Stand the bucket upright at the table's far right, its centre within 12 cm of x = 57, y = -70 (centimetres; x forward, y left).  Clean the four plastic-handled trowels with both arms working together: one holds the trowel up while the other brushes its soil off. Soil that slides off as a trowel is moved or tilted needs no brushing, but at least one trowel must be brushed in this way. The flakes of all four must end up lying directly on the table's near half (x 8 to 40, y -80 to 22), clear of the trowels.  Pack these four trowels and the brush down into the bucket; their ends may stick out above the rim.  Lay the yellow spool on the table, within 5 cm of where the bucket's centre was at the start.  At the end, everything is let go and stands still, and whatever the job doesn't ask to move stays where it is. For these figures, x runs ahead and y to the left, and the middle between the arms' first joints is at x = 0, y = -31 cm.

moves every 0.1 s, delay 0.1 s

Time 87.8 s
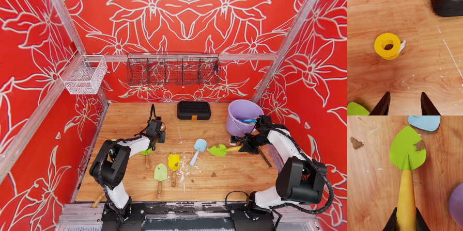C550 R595695350468594514510488599022 L481709384512577562599499483042

R492477477499490477490
R485475483499492474490
R485474490501496475490
R491476494502500477490
R496479495503503480490
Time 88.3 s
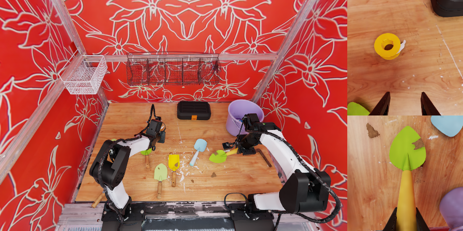C550 R588689345492599512488487599022 L481709384512577562599499483042

R502482494502505485490
R502484495502505487490
R502485495502504489490
R500486496502503490490
R499487496501502490490
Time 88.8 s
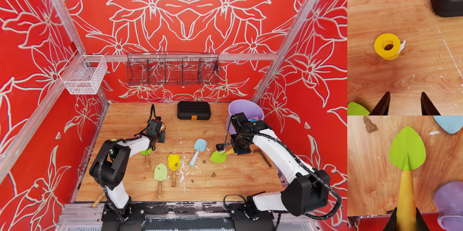C550 R584686345509598515486486598022 L481709384512577562599499483042

R499488497501502491490
R499488497501502491490
R502489497501503493490
R504489497501503495490
R506490497501503496490
